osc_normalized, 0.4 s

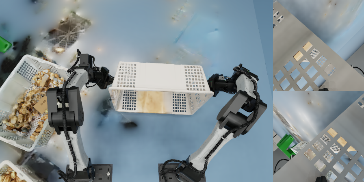R 428 -344 222, 35 72 -61, -70 -23 -67, 0. L 461 101 214, 19 -76 -62, 67 -36 64, 0. Camera 67 4 1059, 36 -1 -93, -1 -100 1

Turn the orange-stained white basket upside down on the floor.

[-0.001, -0.013, -0.103, -0.002, -0.002, 0.005, 1.00, -0.046, -0.046, -0.068, -0.089, 0.024, -0.046, 1.00]
